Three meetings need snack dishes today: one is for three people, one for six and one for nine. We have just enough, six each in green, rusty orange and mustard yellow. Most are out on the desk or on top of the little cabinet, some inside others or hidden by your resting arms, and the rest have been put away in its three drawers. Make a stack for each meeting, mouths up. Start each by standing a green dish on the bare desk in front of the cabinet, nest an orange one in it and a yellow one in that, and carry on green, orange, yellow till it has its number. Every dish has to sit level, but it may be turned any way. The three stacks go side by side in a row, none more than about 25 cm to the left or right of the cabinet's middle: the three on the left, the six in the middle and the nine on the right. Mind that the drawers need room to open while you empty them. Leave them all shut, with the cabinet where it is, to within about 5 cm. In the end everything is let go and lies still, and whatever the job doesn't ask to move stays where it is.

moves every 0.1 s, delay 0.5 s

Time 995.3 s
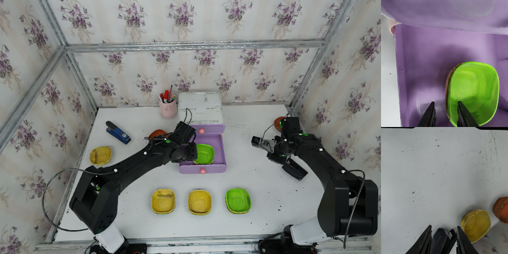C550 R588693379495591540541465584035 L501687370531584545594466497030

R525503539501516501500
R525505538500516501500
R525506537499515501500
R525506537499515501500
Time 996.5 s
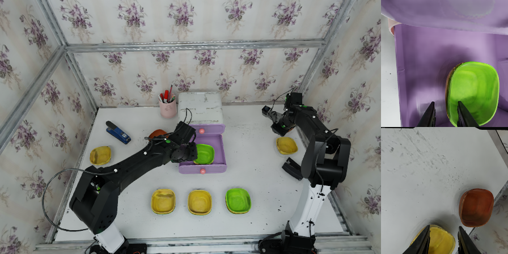C550 R606696416504590543569466564039 L501687370531584545594466497030

R510506508499506500500
R510506509499506499500 L500499500
R510506509499506499500
R509506508499505499500
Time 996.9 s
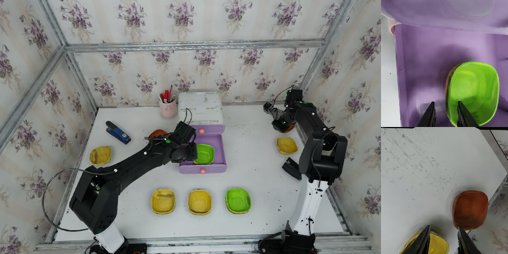C550 R608696419505590543572467561039 L501687370531584545594466497030

R508506504498505499500
R507505502498504499500
R506505501498504499500
R506506501499504499500
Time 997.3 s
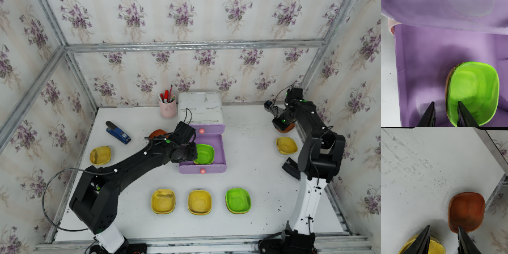C550 R610696422506590543574467559039 L501687370531583545594466497030

R506506500499504499500
R506506500499503499500
R505506501499503499500
R503505501
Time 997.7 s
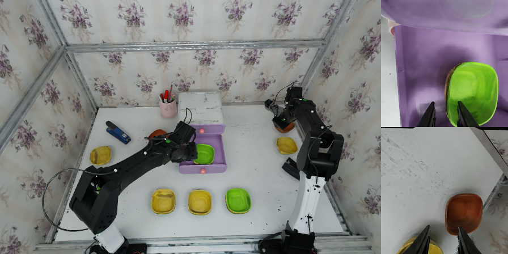C550 R610696423506590543574467558039 L501687370531583546594466497030

R502501501
R500497502
R500496502
R500497502
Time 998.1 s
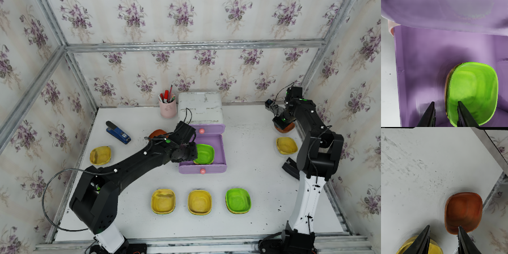C550 R611698423508590542575467557039 L501687370531583546594466497030

R499498501
R499498501
R499498501
R499498501
